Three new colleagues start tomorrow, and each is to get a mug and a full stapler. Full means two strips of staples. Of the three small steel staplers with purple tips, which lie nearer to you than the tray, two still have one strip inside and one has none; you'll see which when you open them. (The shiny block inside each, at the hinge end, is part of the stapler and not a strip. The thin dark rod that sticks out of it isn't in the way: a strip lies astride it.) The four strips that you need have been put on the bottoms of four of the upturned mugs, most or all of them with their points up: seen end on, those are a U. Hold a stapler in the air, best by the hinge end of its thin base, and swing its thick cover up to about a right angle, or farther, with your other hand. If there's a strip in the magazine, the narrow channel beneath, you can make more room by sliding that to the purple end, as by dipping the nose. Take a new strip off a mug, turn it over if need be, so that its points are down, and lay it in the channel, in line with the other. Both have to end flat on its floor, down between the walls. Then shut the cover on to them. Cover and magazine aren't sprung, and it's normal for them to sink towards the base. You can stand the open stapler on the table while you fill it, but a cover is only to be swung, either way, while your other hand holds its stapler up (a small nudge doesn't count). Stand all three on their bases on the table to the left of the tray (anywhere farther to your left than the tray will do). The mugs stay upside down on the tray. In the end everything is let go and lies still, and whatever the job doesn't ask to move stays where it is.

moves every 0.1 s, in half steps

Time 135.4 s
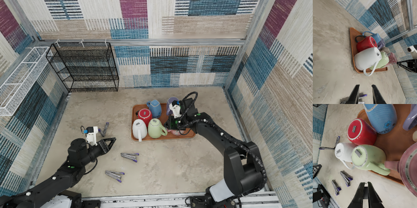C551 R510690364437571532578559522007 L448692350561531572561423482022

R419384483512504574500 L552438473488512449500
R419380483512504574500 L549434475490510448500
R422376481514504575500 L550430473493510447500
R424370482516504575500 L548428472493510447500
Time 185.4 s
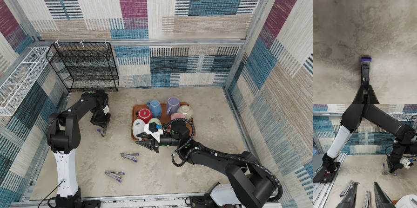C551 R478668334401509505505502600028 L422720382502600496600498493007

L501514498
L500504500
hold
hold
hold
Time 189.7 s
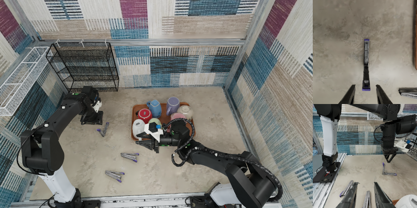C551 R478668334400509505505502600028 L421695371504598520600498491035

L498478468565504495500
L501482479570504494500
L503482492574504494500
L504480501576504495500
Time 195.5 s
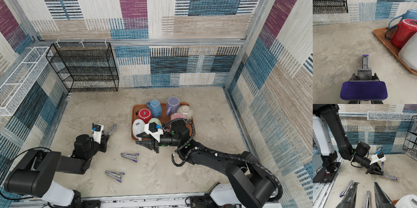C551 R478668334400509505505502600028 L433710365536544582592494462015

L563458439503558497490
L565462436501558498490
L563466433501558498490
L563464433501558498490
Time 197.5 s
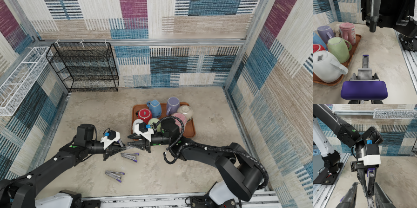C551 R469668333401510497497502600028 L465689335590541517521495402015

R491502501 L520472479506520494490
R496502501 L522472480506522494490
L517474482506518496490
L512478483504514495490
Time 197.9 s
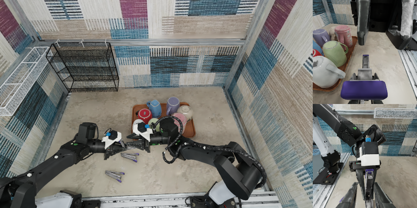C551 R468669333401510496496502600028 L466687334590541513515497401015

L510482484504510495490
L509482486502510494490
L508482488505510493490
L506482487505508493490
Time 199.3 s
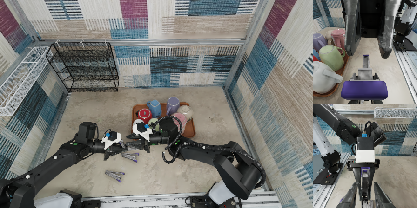C551 R468669333401510496496502600028 L468685332592538509511498401015

R463506498500492500500
R457504496500492500500
R459500496500492500500
R463498496501492503500
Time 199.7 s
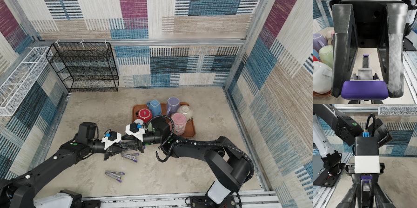C551 R460670332401511491491503600028 L468685332592538509511498401015

R477498498501496503495
R492500499500498500495
R500496500501500503495
R500492500501500503495
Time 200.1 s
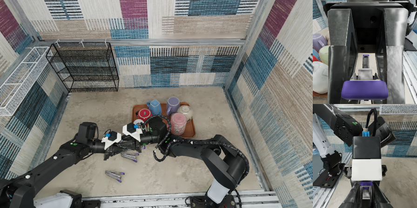C551 R458671332401512489489503599022 L468685332592538509511498401015

R500492500501500503495
R500492500501500503495
R500492500501500503495
R500494500501500503495
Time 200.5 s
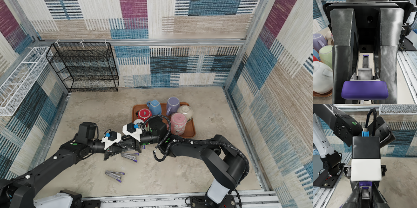C551 R458671332401512489490503599017 L468685332592538509511498401015

R501494498501498503495
R501494498501498503495
R501494498501498503508
R501494498
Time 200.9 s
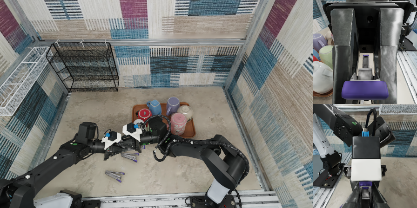C551 R458671332401512489490503599017 L468685332592538509511498401015

R501494498
R501494498
R501494498
R501494498
R516502497497496497500
R530508493494492492500
R551516494493492485500
R568522494491492478500
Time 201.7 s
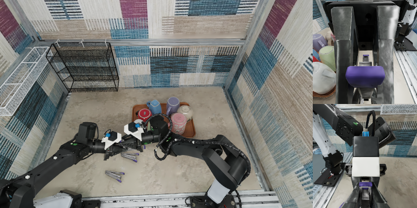C551 R460670332402513487487504599017 L468684332592538509510499401015

R578532495495496473500
R580542496495498471500
R575552496496500473500 L500504500
R571560497500500475500 L499506497
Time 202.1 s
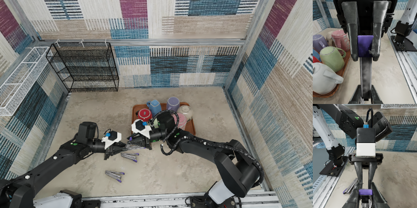C551 R470671333403520487487503599017 L468684332592538510511499401015

R562568498501500479500 L499506497
R554570497501500484500 L499506496
R545566499500502487500 L499504496
R537566496498502487500 L499504496
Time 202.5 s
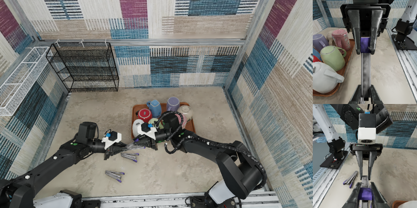C551 R475676334404523486486500599017 L468685332591539510511500401015

R531562496496504488500 L501502496
R527560496496504488500
R525562496494504487500
R525564496494504487500
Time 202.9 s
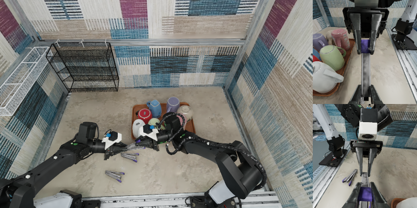C551 R476677334403523487486498599017 L468685332591539510511500401015

R525568496492504487500
R524570498490504486500
R522566497489504483500
R520562498489504483500 L501496498
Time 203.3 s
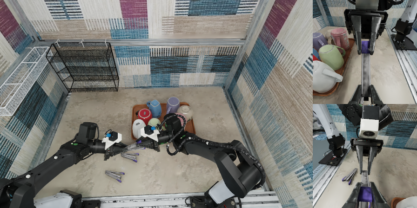C551 R477679334403522487486497599017 L468685332591539509511498401015

R520560498489504483500 L501496498
R520560498489506483500 L501496498
R518558496489506483500 L501496498
R518558496489506483500 L501496498
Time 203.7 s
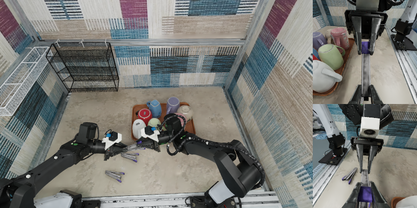C551 R478680334404522486485496599018 L468686332591539509511498401015

R516554497488506485500 L502494501
R513546498488506485500 L501492503
R507536498487504487500 L501492503
R503522497491502490500 L501492504
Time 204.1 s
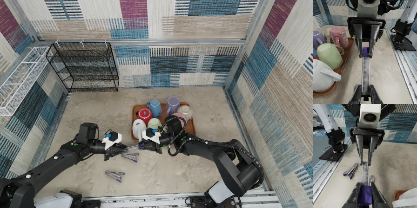C551 R480685334404526487486500599017 L468686331592539509511496401015

R501510498493502495500 L501492504505502498490
L502492505505502498490
L502492505507502498490
L501492504505502498490
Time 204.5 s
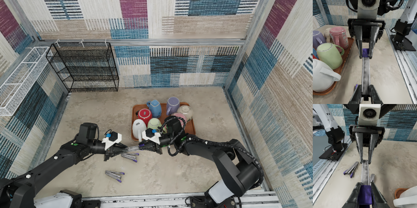C551 R480686334405527487487501599017 L468686331591539508511496401015

R500502500496502499514 L501492504505502498490
R500502500496502499512 L502492505505502498490
R498496499499500502507 L501494503
R496480499504496506500 L499504502
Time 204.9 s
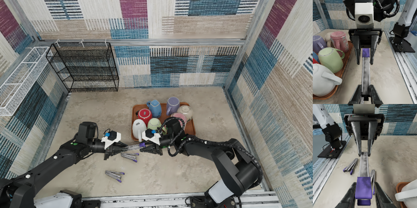C551 R481689334406531489490505599030 L468683332593536508509498400015

R496476499506494508500 L497510501
R496476499506494508500 L497510501
R494476498506494508500 L497510501498496506490
R494476498506494508500 L497510501498496506490
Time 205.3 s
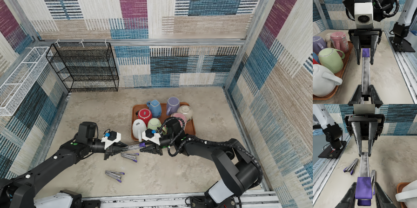C551 R481689334406531489490505599030 L468683332593536508509499400015

R525470502509504510500 L497510501496496505490
R554464508509514510500 L497508501
R551470507508514507500 L498506499
R550496502501512496500 L485506514501488503490
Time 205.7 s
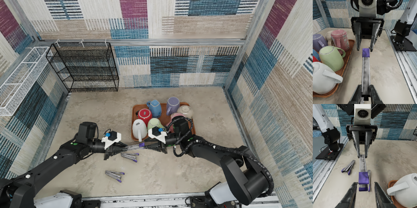C551 R486684336404527495495500600030 L468684332592538509510498401015

R547526499491510484500 L472504526506478502490
R529560502490514467492 L452504541506464500490
R510576508497518454492 L438506546506454500490
R488586515504520446495 L430508550504450499490
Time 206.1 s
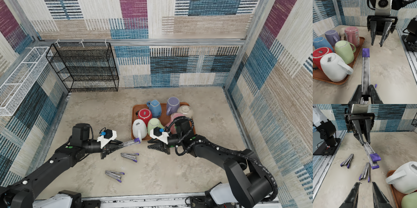C551 R490687337406535499501503600022 L462685337589539523525500403015

R479586524511520444500 L427508553503448499490
R481592530509522442500 L426510555503446497490
R485594526509522444500 L426512555505444498490
R480590523506518445500 L424512554507444498490
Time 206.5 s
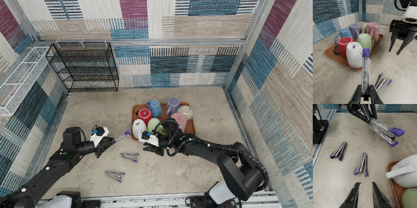C551 R484699338419558507507498600022 L449688345578540548552500415015

R476586519508516448500 L423508558509444499490
R480588514502508456500 L418508559509442499490
R486592510497502465500 L418510559511442498490
R499570508496500475500 L417510558511442498490
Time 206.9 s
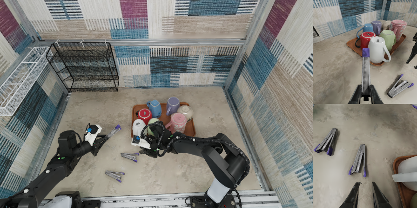C551 R479710340431572507508498600022 L437692353562540567574501432015

R505542504500500483500 L414510559511442498490
R506514502504500489500 L411508560513440498490
R503506503505500491500 L410506560515440499490
R502506501505500493500 L410506558517438500490
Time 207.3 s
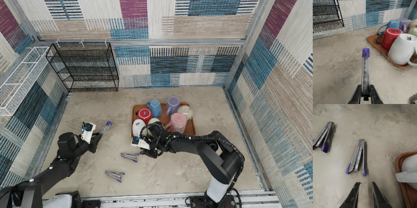C551 R479713340433574507508499600022 L427697359544541579587500451015

R504508499505500493500 L408504557519438500490
R504508499503498492500 L407506555519438500490
R504508499 L405508554522438499490
R503504499 L406508550520438498490
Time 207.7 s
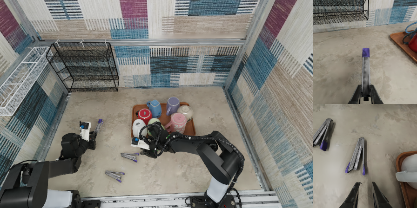C551 R480713340435576508508497600022 L414706368518543588598501480015

R501504498 L412510548520440498490
L427510540520452498490
L445508536522464499490
L461496533523474500490
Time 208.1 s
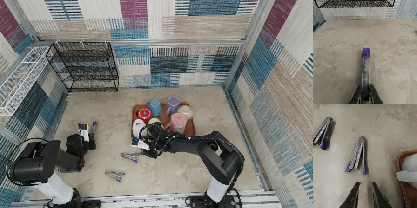C551 R480714340436576508507497600022 L405717371501547588600500499015

L473486529523482500490
L482484521522488499490
L489490513517492500490
L490496509515494501490
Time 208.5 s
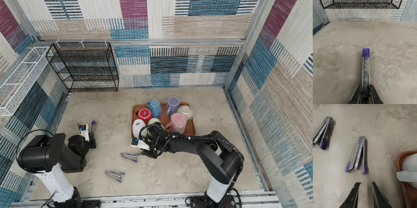C551 R480714340436576507507497600022 L404718373498543590600500503015

L492498506511494499490
L493504502506494500490
L492508497504494499490
L493514495
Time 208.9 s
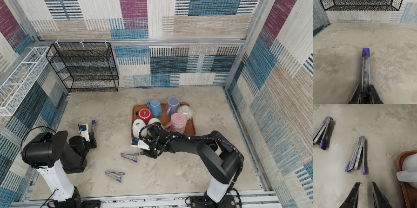C551 R480714340436576507507497600022 L404719374497540592600500503015

L491516495500494500490
L492514493
L493514491496494499490
L493514489496496499490
L493514489496496499490
L495514490496496499490
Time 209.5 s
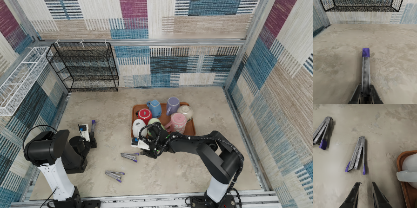C551 R480714340436576507507497600022 L404719375497538592600500503016

L495514490496496499490
L495514490496496499490
L495514490494496500490
L495514490494496500490
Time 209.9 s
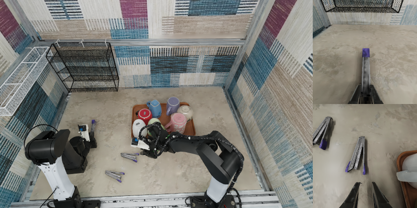C551 R480714340436576507507497600022 L403719375497537593600500503016

L495514490494496500490
L495514490494496500490
L497514490494498500490
L498512493494500500490
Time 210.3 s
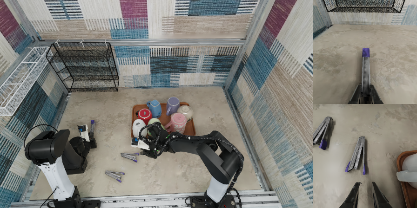C551 R480714340436576507507497600022 L403719374496537593600500505016

L500512494494500500490
L500512494
L500512494
L500512494
L500512494
L500512494
L499510496
L499508496
L501508496
L499508496
L501508496
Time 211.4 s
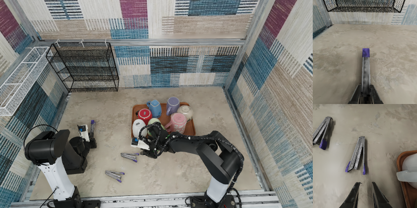C551 R480714340436576507507497600022 L403719374496538593600500505016

L501508496
L501506498
L501506498
L501506498
L501506498
L501506498
L501508498
R492512499498500499494 L501506496498500499504
R484524499495498496494 L501502496
R475536500493496495494 L501502498498500499519
R470540500492496493500 L500502500497500501519
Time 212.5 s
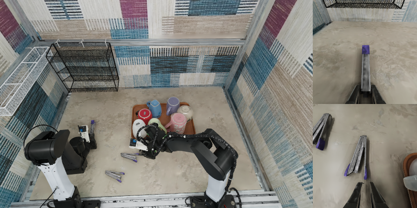C551 R477718340437578504505499600015 L403721373496540592600499504027

R470536502493496495500 L499492504502500501512
R472532501495498496500 L497492503
R483520500 L498482489
R492510499 L498474474506498502500
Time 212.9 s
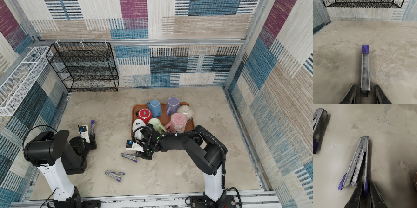C551 R473723340439579501503501600014 L403721372496541591600500505033

R499502502498502499495 L500464464508498501500
R502502501498502499495 L504456463513500500500
R502502501498502499494 L517454470508510501507
R502504501498502499495 L529450478503522503507
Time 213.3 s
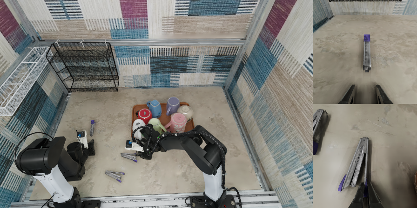C551 R473723340439579501503501600006 L403721362495547588600501505037

R502504501498502499495 L537424490509530505500
R502504501498502499495 L544394502520536509500
R502504501 L544378513528538512500
R506496494495502496504 L543370517535540514500
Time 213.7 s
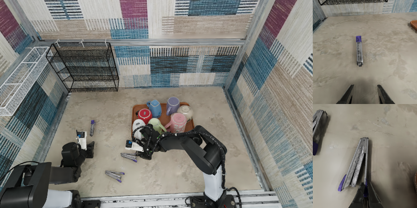C551 R473723340438579501503502600006 L407714357504550586600503494039

R513488487492500493500 L542366519537540515500
R517482481488500492500 L541354523543542515500
R521452476477500492500 L546332526552546520500
R519454477479500495500 L538352530549538517500
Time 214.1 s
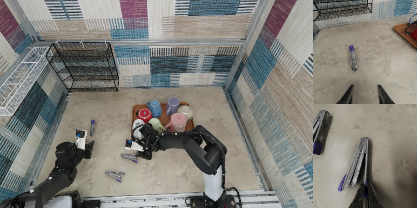C551 R474721338441581496503508600006 L412704354515546587597508479039

R521426476470500496500 L545344524553542518500
R519406481461502501500 L547338518556546521500
R517416487469502504500 L537344521555538517500
R515436486480502504500 L529360525552530514500
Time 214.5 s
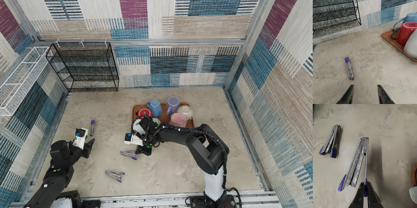C551 R474713338442580487505520598006 L415696353524542588593514467039

R520436477472502503500 L534360518554534516500
R519418481459504503500 L540344512560542521500
R513420487466502505500 L537340517563538520500
R513444487477502505500 L530354519560530516500
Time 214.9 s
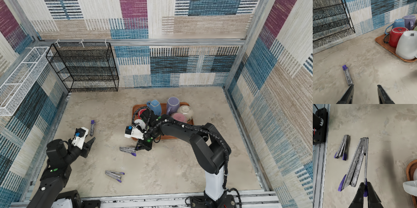C551 R475703339439576478507532594006 L419689352534537586588520457039

R521452476466502499500 L537358511559534520500
R523434476456504500500 L541350504564540524500
R516434484463502502500 L536350506564536522500
R520430486457504502500 L540348501567542525500
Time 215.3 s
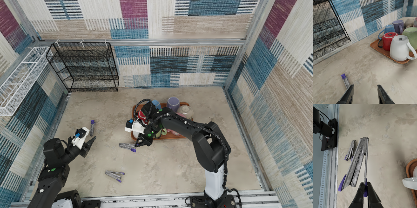C551 R475695339437572471508544590006 L422684351543532585581528449039

R520436492457504502500 L544356494569546528500
R512428508458506505500 L549354487574550532500
R511444506469504504500 L541364491567542527500
R512464489478502503500 L543376487566544529500
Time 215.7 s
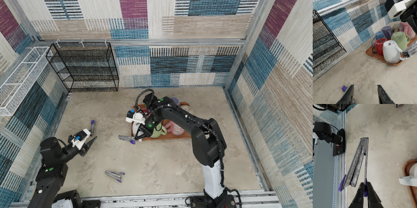C551 R476686344434567465511554583006 L427678349554526580570539440039

R514484473481498500500 L544386483568546530500
R511490474485498499500 L550396479569550532500
R510492478487498500500 L551406475570554535500
R508492482489498501500 L552420473570554535500
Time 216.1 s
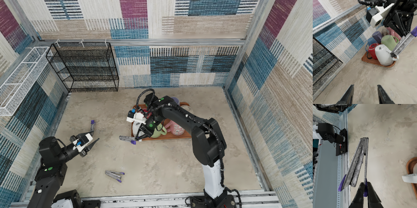C551 R476686343435566462511558581006 L432676345566523572554553434039

R508492484491498501500 L552432473570554535500
R506494489 L550450473569554534500
R504494495 L550464473569554534500
R503496497 L551478475565554531500
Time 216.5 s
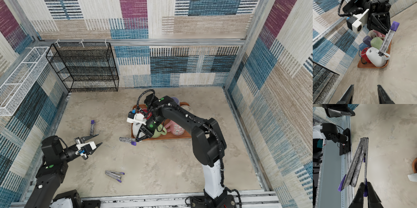C551 R477685341435564459511561578006 L437679341576523560533566433039

L551482480560552527500
L548480485558546522500
L545468492552540516500
L542456500547536510500
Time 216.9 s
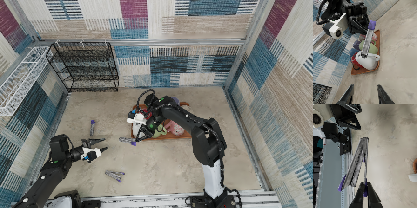C551 R477685341435564459510561579006 L442686338584527548516572432039

L540446506543532504500
L534440512542528502500
L530432517542526500500
L530428519543526498500
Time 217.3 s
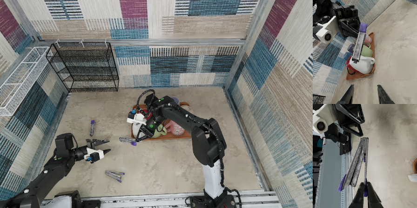C551 R477685341435564459510561579006 L446689337587529541509571431039

L530430517541526497500
L530430517541524497500
L525430515542520495500
L519428513542518495500
